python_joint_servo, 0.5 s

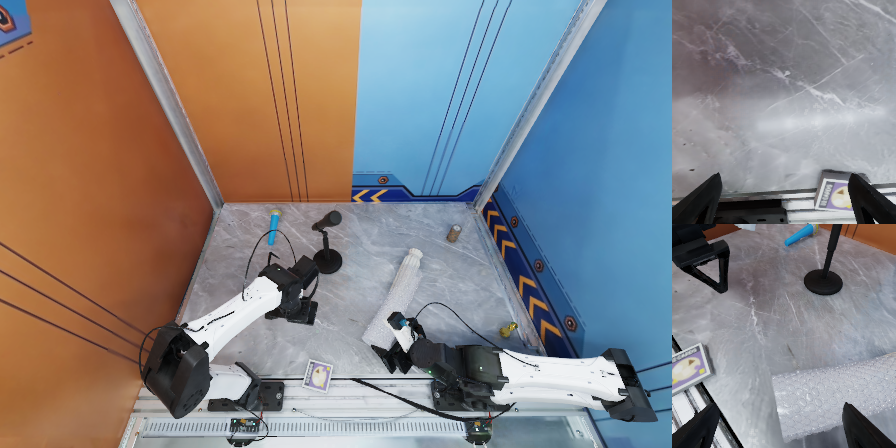R joints 80 41 24 -22 29 21, 120 -76 150, 59 59 -55, 71 -71 1, 92. L joints -36 78 56 -66 -3 -27, 188 184 110, 7 3 -100, -14 -99 -4, 92. Camera -133 58 909, 65 0 -76, 0 -100 0
right.servo_j([1.401, 0.713, 0.421, -0.377, 0.503, 0.370])
right.gripper.move(0.092)
left.servo_j([-0.621, 1.354, 0.977, -1.152, -0.061, -0.478])
left.gripper.move(0.092)

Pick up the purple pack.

left.servo_j([-1.237, 1.323, 0.893, -1.176, 0.068, -1.027])
